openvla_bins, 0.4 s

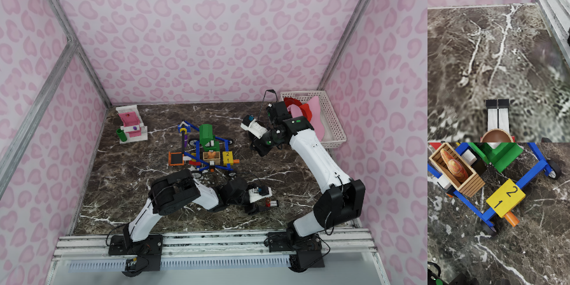R 151 18 908, -46 28 84, 63 -57 54, 1. L 217 242 972, 92 17 35, 5 84 -54, 64. Camera 986, 0 -55 -83

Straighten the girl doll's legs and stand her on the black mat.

128 128 128 128 128 128 3 135 129 130 127 126 129 172
